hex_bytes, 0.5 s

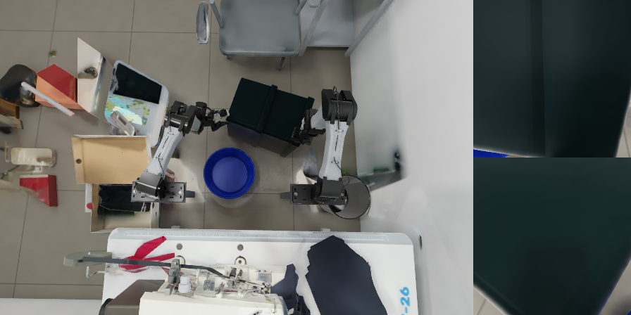R -59 1320 427, 81 54 24, 29 0 -96, 39. L 314 1271 302, -15 99 2, 93 14 -33, 0. Camera 1705, 0 99 16, 100 0 0

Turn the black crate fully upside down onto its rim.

8037F980680080080093D8077F77C4800800800FFF
